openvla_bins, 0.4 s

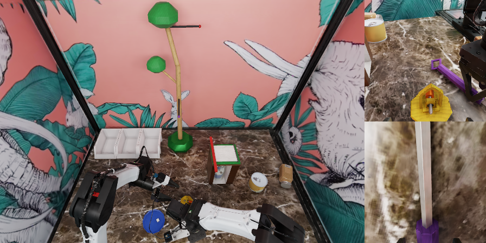R 43 450 756, 1 63 78, -35 -73 59, 38. L -34 309 784, 94 33 -3, -27 69 -67, 58. Camera 882, -1 -70 -71

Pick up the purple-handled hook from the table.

128 129 129 128 128 128 106 128 128 128 129 128 128 161
